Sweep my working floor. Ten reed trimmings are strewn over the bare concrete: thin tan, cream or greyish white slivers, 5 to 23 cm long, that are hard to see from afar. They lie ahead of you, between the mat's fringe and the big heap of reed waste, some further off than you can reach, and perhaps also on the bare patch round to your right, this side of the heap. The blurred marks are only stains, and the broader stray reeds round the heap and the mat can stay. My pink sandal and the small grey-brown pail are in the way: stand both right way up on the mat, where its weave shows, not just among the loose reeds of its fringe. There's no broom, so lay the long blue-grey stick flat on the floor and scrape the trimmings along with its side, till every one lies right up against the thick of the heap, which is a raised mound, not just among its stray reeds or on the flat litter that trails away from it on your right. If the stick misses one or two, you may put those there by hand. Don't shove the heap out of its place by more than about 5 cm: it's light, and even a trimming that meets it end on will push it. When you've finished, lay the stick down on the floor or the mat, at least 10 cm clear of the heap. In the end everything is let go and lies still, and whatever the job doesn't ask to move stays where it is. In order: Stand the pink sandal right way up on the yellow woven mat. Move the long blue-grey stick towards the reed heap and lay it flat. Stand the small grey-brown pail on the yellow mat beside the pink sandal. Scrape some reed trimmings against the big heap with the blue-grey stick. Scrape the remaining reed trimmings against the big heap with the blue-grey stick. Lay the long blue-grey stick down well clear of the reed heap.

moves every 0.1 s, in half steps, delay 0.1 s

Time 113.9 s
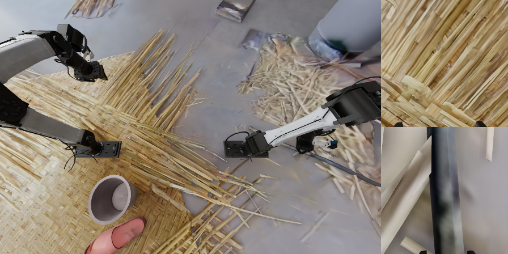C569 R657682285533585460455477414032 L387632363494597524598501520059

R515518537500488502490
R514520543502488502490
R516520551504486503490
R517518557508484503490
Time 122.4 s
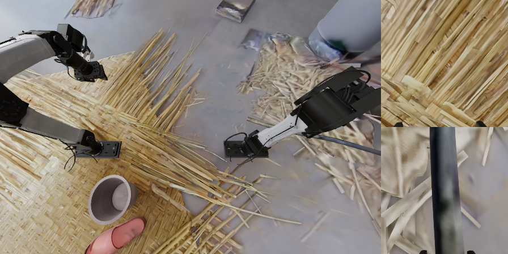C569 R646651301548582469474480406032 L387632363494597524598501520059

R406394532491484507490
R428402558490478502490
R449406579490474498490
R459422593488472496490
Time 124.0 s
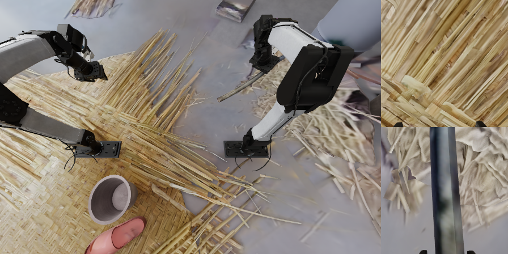C569 R590625375549585518563480425032 L387632363494597524598501520059

R423526605502448486490
R415528604504448488490
R409528601508448489490
R410538597510452489490
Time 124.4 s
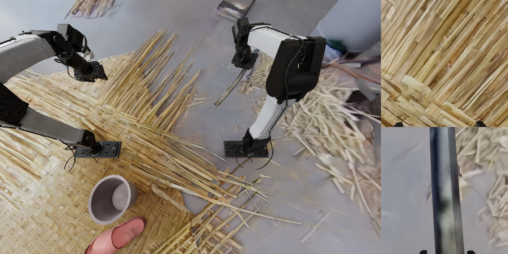C569 R572634389541586530583479448032 L387632363494597524598501520059

R411548593510454489490
R421566591509462491490
R431580590511466492490
R446584587511474492490
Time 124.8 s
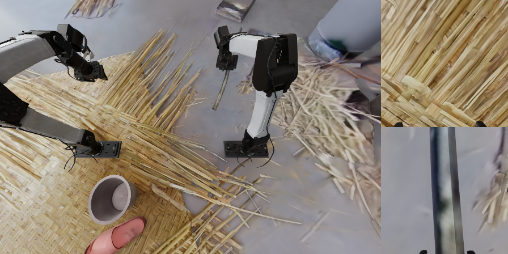C569 R553647399531587539594479472032 L387632363494597524598501520059

R455584584513478492490
R470558576515484494490
R482534566517490495490
R502500553517496495490
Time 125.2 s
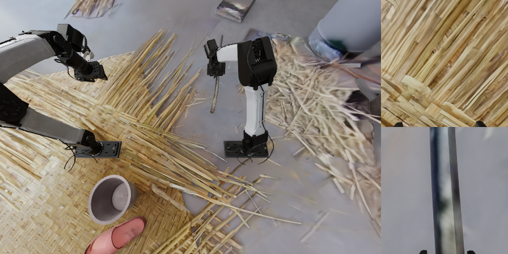C569 R543665406525587542597479486032 L387632363494597524598501520059

R511482546517502495490
R518474537515504492490
R521478532513506492490
R524482526509506491490
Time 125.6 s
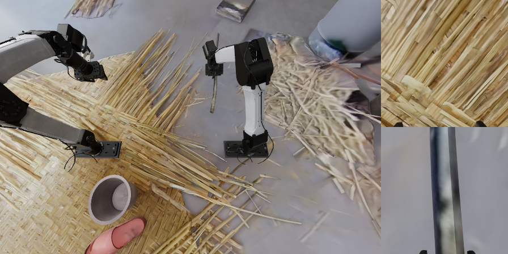C569 R540666409523586546597480489032 L387632363494597524598501520059

R525482524509508491490
R525484520507508491490
R522490514505506493490
R519496505503504494490
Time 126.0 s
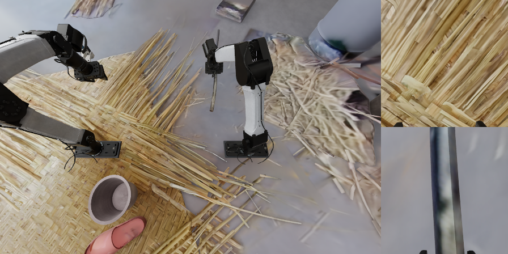C569 R541664412524584548597480488032 L387632363494597524598501520059

R514502502
R512502500
R508504499
R503504496
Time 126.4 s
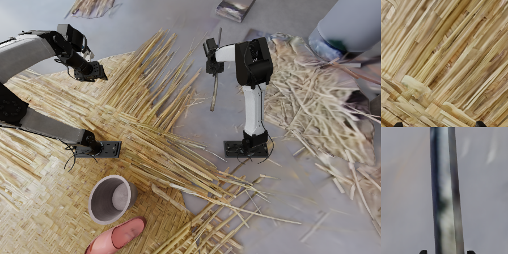C569 R542663413526583549596478486032 L387632363494597524598501520059

R501504496
R499504496
R499504496
R499504496
R499504496
R499504496
R499504496
R499504496
R499502496
hold
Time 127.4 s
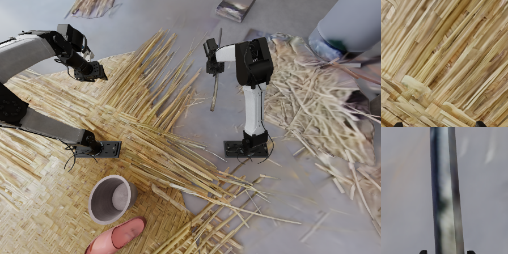C569 R543663412527583549596477486032 L387632363494597524598501520059

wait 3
R498516502
R498534502500500500490
R498556500498500498490
R498574498
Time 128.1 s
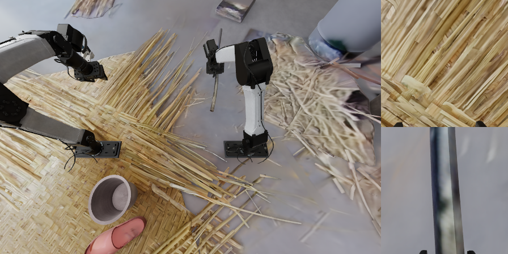C569 R543666412527583549596477486032 L387632363494597524598501520059

R500570498
R500554500
R499534506
R497528504
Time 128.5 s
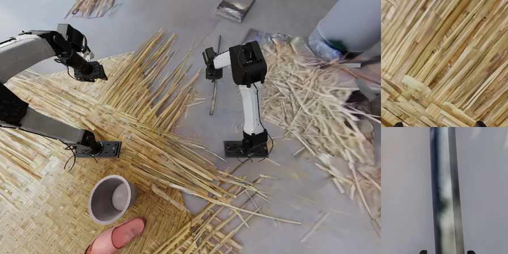C569 R543676412527584548596476486032 L387632363494597524598501520059

R498532500
R500534498
R501528494
R501522492
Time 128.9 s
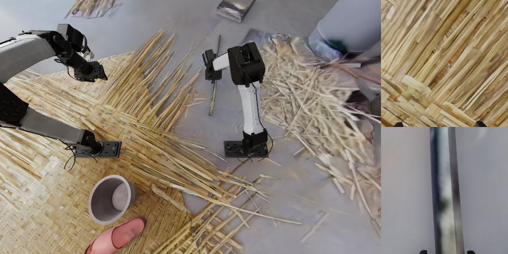C569 R543679413527582550596477485032 L387632363494597524598501520059

R502518488494500497490
R504516488494500497490
R504516488494500497490
R504516488494500497490
R502516488494500497490
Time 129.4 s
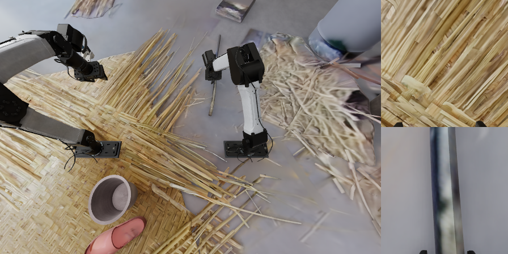C569 R543679414527582550596477485032 L387632363494597524598501520059

R504514488494500497490
R504512488492500497490
R504510488492500497490
R504508488494500499490
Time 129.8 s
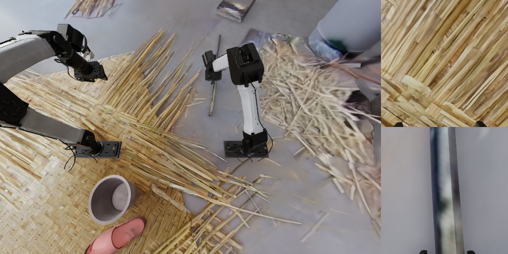C569 R543680414527582550596477485032 L387632363494597524598501520059

R504506488494500499490
R502506490
R502504490
R501504494
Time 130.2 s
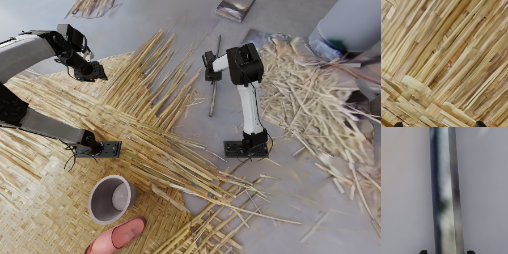C569 R543681413528582549596476485032 L387632363494597524598501520059

R499502496
hold
hold
hold
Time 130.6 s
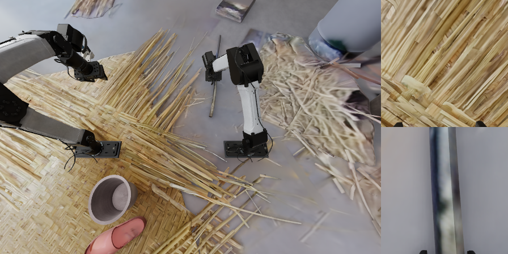C569 R544681412529583548596475485032 L387632363494597524598501520059

hold
R498500502500500502534
R498500502500500502534
R497498504502500502529
R487504504501498506500
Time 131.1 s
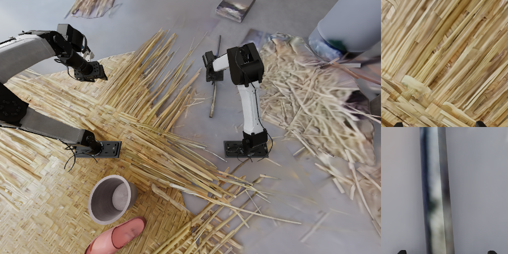C569 R545680412531582547595473484064 L387632363494597524598501520059

R487504504501498506500
R487504504501498506500
R487504504501498506500
R482486497501496504500
R479468489
R471434475
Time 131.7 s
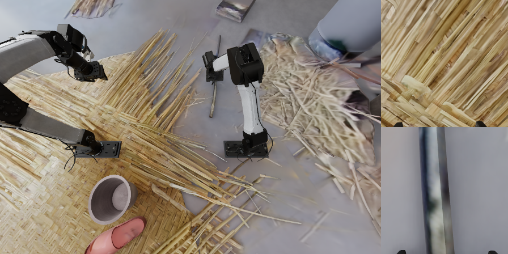C569 R545680412531583547595473484064 L387632363494597524598501520059

R465402462
R470368461505500505500
R481344469513504506500
R511338469517508509500
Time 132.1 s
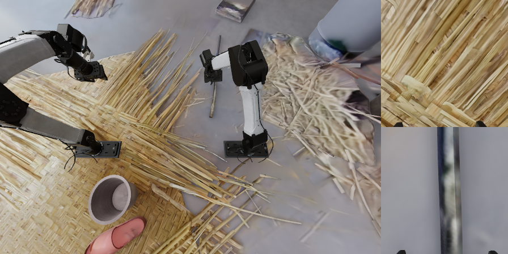C569 R540672404528586543596474488065 L387632363494597524598501520059

R534344461517510511500
R560356455516512515500
R576362457518514517500
R591364462519516519500
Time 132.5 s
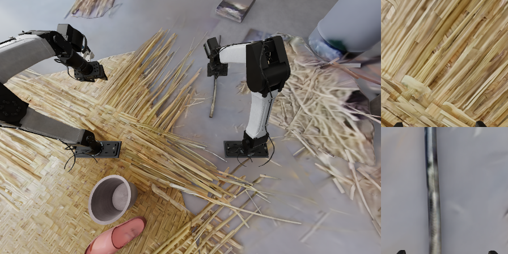C569 R544651396524585546597481485065 L387632363494597524598501520059

R593364462521516520500
R583370462519514519500
R577376461518510517500
R560400469514506514500
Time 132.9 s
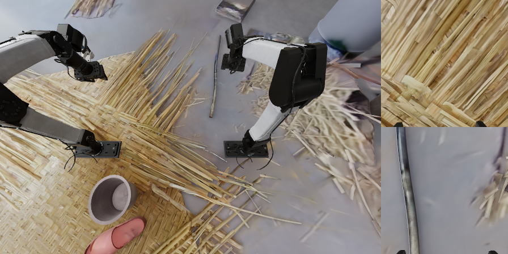C569 R558633389520585550596493474065 L387632363494597524598501520059

R547422473513504510500
R525450486510500504500
R513466496508498501500
R508472501509498497500
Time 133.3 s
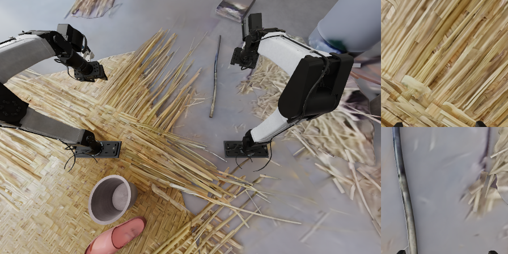C569 R565624385516585550596500471065 L387632363494597524598501520059

R509470505510500498500
R511468510513500496500
R511468510515500496500
R510468512514500498500
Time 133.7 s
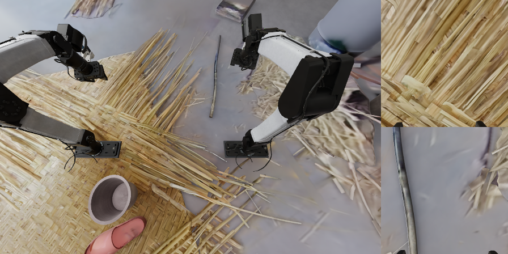C569 R564624384515586549596500472065 L387632363494597524598501520059

R508472511512502498500
R507484509509502497500
R503496507
R503498505
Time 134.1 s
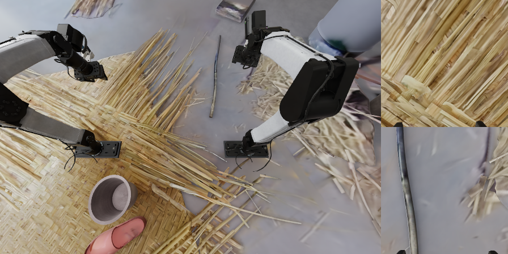C569 R565620385515583554596501472065 L387632363494597524598501520059

hold
hold
hold
hold
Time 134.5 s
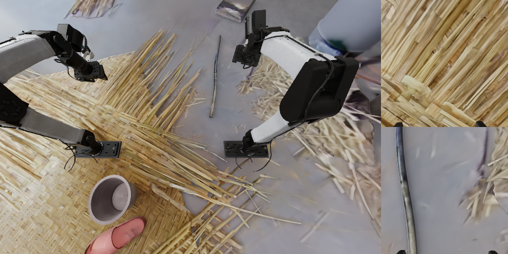C569 R566620386516582555596500471065 L387632363494597524598501520059

hold
R498504500
R498504500
hold
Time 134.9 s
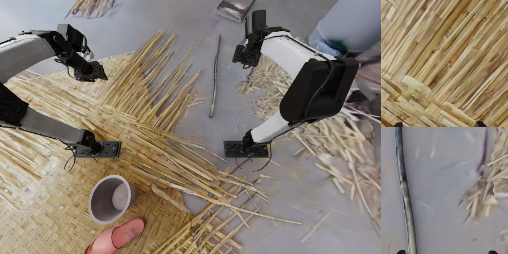C569 R566620386516582555596500471065 L387632363494597524598501520059

hold
hold
hold
hold
